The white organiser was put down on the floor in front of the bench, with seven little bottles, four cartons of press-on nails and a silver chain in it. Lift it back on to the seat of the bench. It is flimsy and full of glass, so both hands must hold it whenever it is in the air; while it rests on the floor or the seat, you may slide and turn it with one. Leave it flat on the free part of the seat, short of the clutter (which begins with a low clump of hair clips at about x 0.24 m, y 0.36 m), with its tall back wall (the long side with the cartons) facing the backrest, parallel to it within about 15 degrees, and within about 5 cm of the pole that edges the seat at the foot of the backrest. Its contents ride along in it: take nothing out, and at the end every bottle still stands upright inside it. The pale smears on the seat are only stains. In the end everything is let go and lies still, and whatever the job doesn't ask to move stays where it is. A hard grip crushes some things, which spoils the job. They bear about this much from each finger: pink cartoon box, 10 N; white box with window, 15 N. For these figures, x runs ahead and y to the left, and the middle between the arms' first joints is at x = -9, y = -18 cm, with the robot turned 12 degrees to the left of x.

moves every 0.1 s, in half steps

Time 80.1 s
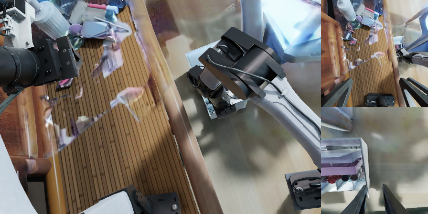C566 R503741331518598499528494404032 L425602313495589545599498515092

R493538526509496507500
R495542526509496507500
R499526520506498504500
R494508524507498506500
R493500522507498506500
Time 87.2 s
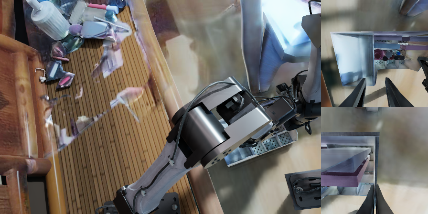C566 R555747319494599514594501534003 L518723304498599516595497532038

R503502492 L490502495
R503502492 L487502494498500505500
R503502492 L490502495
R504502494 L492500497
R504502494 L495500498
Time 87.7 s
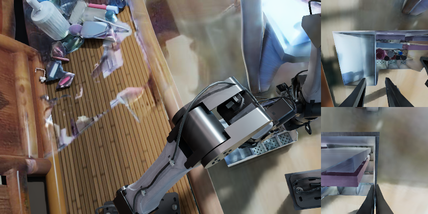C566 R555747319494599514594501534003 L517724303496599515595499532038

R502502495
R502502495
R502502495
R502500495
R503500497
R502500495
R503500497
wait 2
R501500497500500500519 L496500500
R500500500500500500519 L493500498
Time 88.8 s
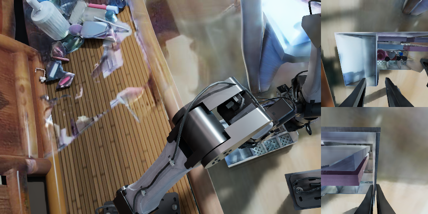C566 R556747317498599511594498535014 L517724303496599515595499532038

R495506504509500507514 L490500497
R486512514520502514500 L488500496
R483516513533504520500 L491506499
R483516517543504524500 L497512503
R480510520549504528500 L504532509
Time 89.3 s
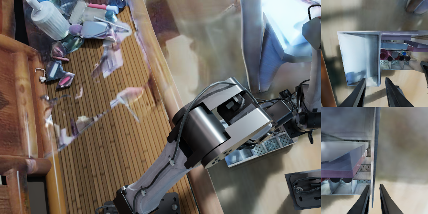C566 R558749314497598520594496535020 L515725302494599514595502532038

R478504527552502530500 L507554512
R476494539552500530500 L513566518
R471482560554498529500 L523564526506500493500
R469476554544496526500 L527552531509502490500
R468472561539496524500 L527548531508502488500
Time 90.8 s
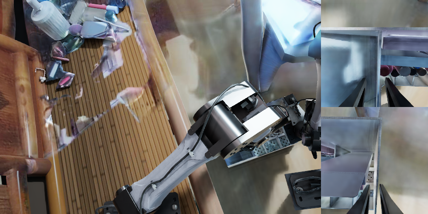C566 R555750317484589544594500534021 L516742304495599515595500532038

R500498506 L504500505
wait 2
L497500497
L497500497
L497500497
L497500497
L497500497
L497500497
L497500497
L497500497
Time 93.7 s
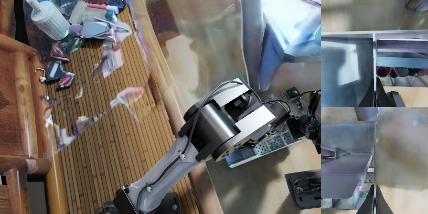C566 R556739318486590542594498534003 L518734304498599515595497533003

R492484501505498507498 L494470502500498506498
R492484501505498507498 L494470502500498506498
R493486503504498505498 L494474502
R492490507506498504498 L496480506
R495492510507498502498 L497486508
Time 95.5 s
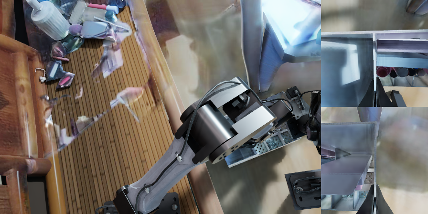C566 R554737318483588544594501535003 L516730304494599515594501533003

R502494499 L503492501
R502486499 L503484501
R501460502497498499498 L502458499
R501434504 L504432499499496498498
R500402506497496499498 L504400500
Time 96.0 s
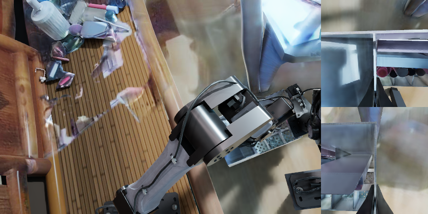C566 R554730319482588545593500536003 L516723304495599515594500534003

R500390504497494499498 L504386499500494500498
R498388501496496500498 L503384497
R497394493492496501498 L503388490
R499404485489498500498 L503396486
R499410479485498501498 L502400482492500501498
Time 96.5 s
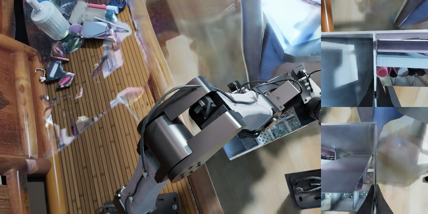C566 R554706323482585549592497538003 L517700306495598519593497537003

R498414473484500502498 L503402480490502502498
R499416470482502503498 L503402480491502504498
R499412470482502503498 L504396481491504504498
R500406472482502503498 L504390483491504504498
R498390473482502503498 L503374484491502504498
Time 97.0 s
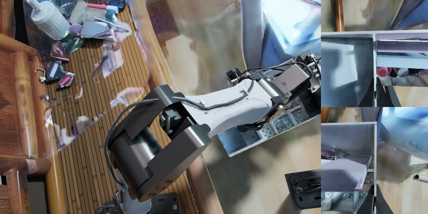C566 R554686323482585549592497539003 L516680306495598518593498538003

R496374474482500503498 L503360484493502503498
R483370477484498502498 L489358483492500501498
R467374476484496502498 L477362479494498500498
R444394476484492502498 L455382472492494501498
R431410477483492500498 L444396470492492501498
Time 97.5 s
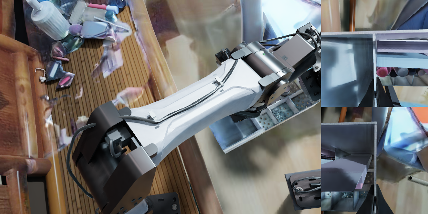C566 R547662324478586547589499545003 L511656305493598517590499544003

R413432480485488499498 L427420470494488500498
R401444486487486499498 L415434474496486500498
R384464493490482495498 L403458475497482499498
R376480496492480495498 L397476477499480496498
R373490499493480494498 L396488480500480496498
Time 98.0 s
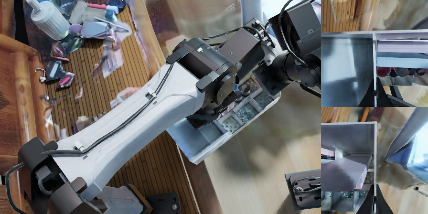C566 R521654325468587538579502561003 L489646299489599511581502559003

R375494504495480493498 L396494486503480497498
R375494509497482493498 L398494492505480496498
R376494511499482492498 L398494496506482498498
R378494510499482492498 L399494498506482498498
R378494512499482492498 L399496500506482498498
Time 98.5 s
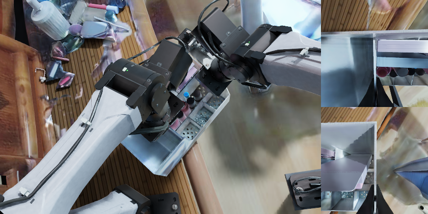C566 R490654326461587530565503576003 L464647295488599508566502575003

R380496511501482491498 L400496502506482498498
R380496511501482491498 L401498503506484500498
R380498511501482491498 L401498503506484500498
R379498509500482489498 L401498505506484500498
R379500509500482489498 L400498508506486498498
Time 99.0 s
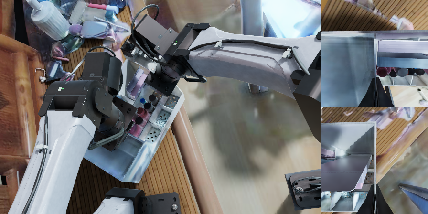C566 R458655327454586521547503588003 L440647291485599505548502588003

R380500511499484487498 L399500510506488498498
R387502513501486487498 L403502515507490497498
R393502511501486487498 L408504518507492497498
R419510512501492485498 L425508522507496497498
R438518513499496485498 L438514528505502496498
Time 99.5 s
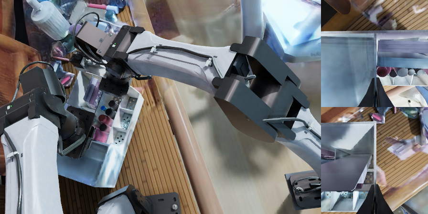C566 R431655326450585513529502596003 L420647287483599503530502596003

R469532514499502485498 L456526532505506496498
R487542516499506485498 L468536534505510496498
R506544515501510485498 L483540534507514497498
R513544512501510487498 L492540535507516497498
R518534514502512489498 L496530536507516497498
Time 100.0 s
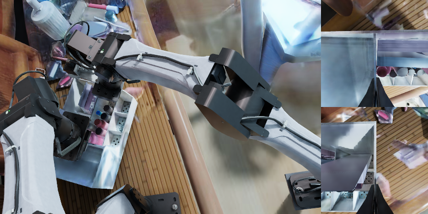C566 R423661326452587510525503597003 L414654286484599502525503597003

R517528517503512490498 L495524538508516499498
R515520518503512492498 L493516539507516502498
R516518515501512491498 L495512538506516500498
R518518514501512491498 L496510536506514500498
R519518512501512491498 L496510534506514498498
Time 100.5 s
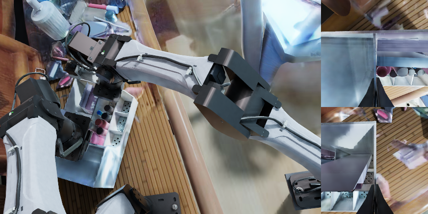C566 R423662327452587511525502597003 L414655286484599503526502597003

R518518513501512491498 L496510534506514498498
R519518512499512492498 L496510534506514498498
R521516509498510490498 L499508530504512499498
R520516507498510490498 L500506523503510497498
R519514506498508490498 L501506521504508499498
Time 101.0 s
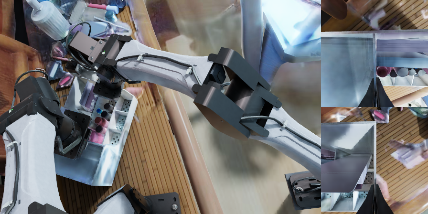C566 R423663328452587513528501596003 L413656288484599503529502596003

R518514502498506490498 L502506516504506499498
R517514500498502490498 L505504513
R515514499499502492498 L504504511
R513512499499502492498 L504504511
R513512499499502492498 L504504511
R513512499500502494498 L504504511
R510512498498500494498 L504504511
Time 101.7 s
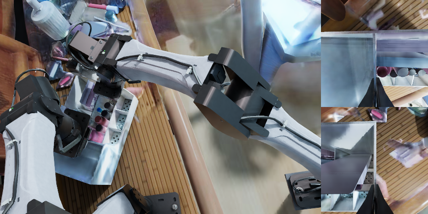C566 R424663328453587514529501596003 L413656289484599503530502595003

R510512498498500494498 L504504509
R509510496 L504504509
R510510498 L504504509
R509510496 L504504509
R509510496 L504504509
R509510496 L505504509
R507510497 L504504509
R507510497 L503504507
R507510497 L503504507
R507508497 L504504509
R507508497 L503504507
R507510497 L503504507
R507508497 L503504507
R507508497 L505504507
R506508498 L503504507
R506508498 L503504507
R506508498 L505504507
R505508496 L503504507
R506508498 L505504507
R505508496 L503504507
R505508496 L503504507
R505508496 L503504507
R502504499499500498527 L501502504
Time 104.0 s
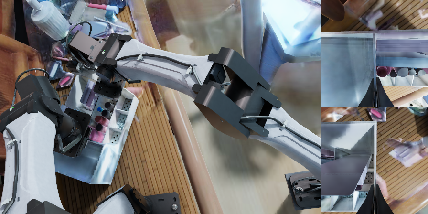C566 R425663329455588515530500595007 L413656289484599504531502595003

R499498498500500500528 L500498500
R493484498500498504519
R468448495501494521500
R454400492503492535500 L497500499504496499498
R453366490505492541500 L495500498503492497498
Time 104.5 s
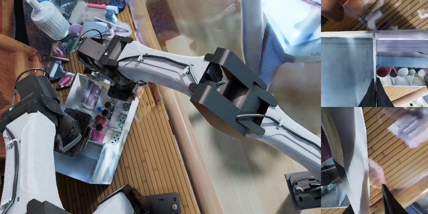C566 R435672328472595513533497594029 L413656289484599504531502595003

R477340490505492541500 L488500496502480499498
R492314490506492543500 L481500494502470499498
R513304499507492547500 L472500494502458499498
R530308506507490547500 L464500490502446499498
R519320516511490551500 L458500486501438502498
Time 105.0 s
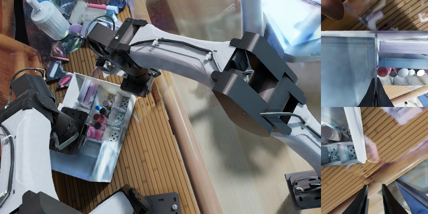C566 R452662328479597510535497594029 L411656290487599504525499597003

R496326519513488557500 L455500483500432504498
R468344512514486559500 L454500479498428505498
R448358505514486559500 L452500475498426505498
R429370499514486559500 L454500475496426506498
R418374497512486560500 L455500472496428506498
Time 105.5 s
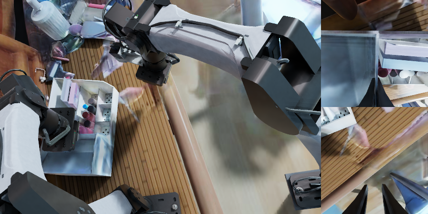C566 R462656330481598511535496593029 L406656291487599502500498600003

R414374498512486560500 L461500472494438507498
R412372499513486562500 L468500472494444507498
R411372502515488561500 L476500471494454507498
R411372502515488561500 L480500471494460507498
R414376505514490559500 L483500472494464507498
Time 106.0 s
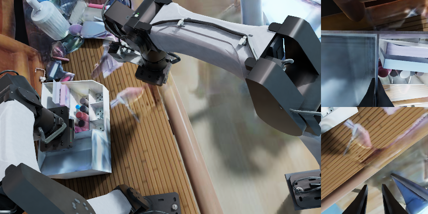C566 R461653329477597510534499594029 L403656291487599501488497599003

R419390507514490554500 L483500472492466507498
R425412511514492548500 L483500472492466507498
R433436515512494538500 L486500473493470505498
R444460517509496529500 L489500476493476505498
R457478516508498521500 L492500479493480505498
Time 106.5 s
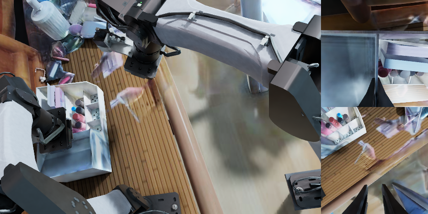C566 R455641329461591512531501595029 L402656290486599500480497598003

R471490513507498512500 L494500483493484505498
R481496512505500509500 L494500485495486504498
R488500509504500505500 L497500486494490502498
R494504507 L498500488494492502498
R499506503 L498500490496494501498
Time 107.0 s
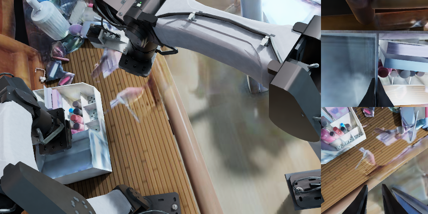C566 R451639331455588514531500595029 L401656290485599499476498597003

R503508501 L498500490496494501498
R504510499 L501500491
R504510499 L501500491
R504510499 L502500493
R504510499 L502500493
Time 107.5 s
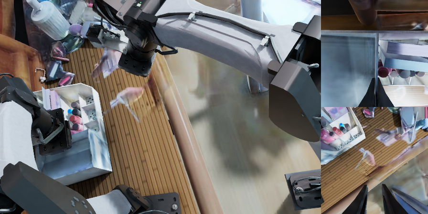C566 R451639331455588514531500595029 L401656289484599498473498596003

R504510499 L502500493
R504510499 L502500495
R504508499 L502500495
R504508499 L502500495
R504508499 L502500495
R504506500 L502500495
R503504501 L502500495
L502500495
L502500495
L501500497500502500534
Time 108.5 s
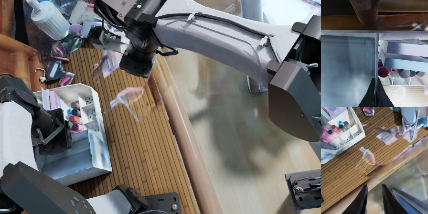C566 R451640331456589514531501595029 L400656289484599497472498596008

L500498500500500500534
L503492507502502499522
L508484521507504497500
L513464527509506496500
L517442528509508496500
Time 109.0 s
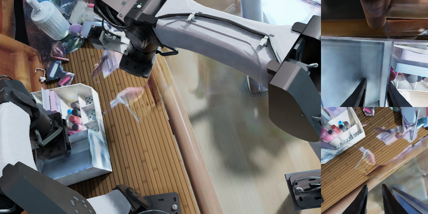C566 R451640331456589514531501595029 L400654285483598491469504595036

L519416533511508496500
L522398536514508497500
L528400534513510495500
L532410528511510496500
L532432522511508494500
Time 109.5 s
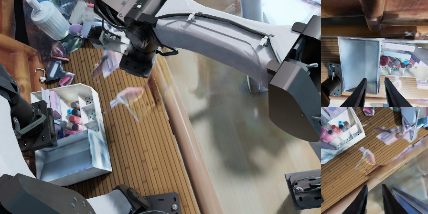C566 R451640331456589514531501595029 L401639287482598491469503595036

L529448521511508494500
L524466523511508496500
L519476527513508495500
L516482530514508497500
L512482532516508498500
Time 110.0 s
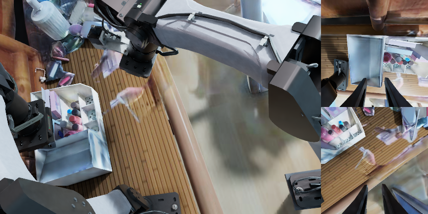C566 R451640331456589514531501595029 L403636286484598488469506595036

L511482534516508498500
L511482534516508498500
L510484532516508498500
L511492524514506497500
L510496515511504496500
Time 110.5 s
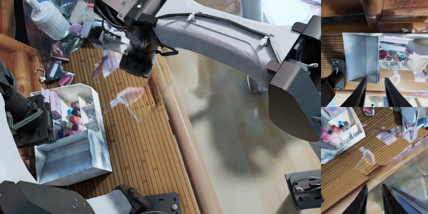C566 R451640331456589514531501595029 L403634288484598492471503596036

L505496513507504497500
L502498510506502500500
L498500507
L496500506
L495500504
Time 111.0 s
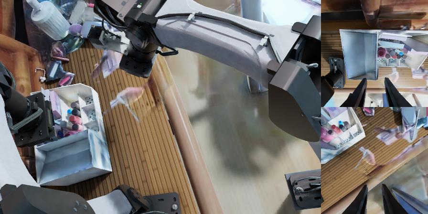C566 R451640331456589514531501595029 L404634289485599496471500596036

L495500504
L496500501
hold
hold
hold
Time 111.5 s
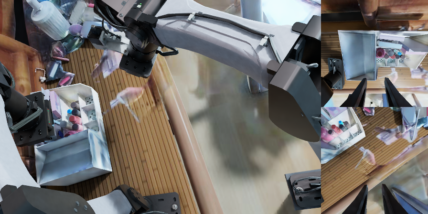C566 R451640330456589514531501595029 L404633290485599497472499596036

hold
hold
hold
hold
hold
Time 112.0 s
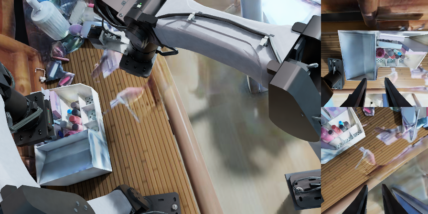C566 R451640331456589514531501595029 L404633290484599497472499596036

hold
hold
hold
hold
hold
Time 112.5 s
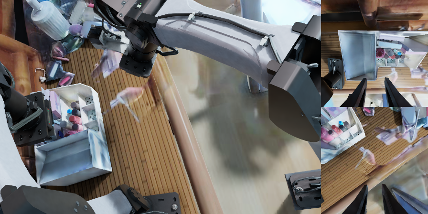C566 R451640331456589514531501595029 L404633290484599497472499596036

done
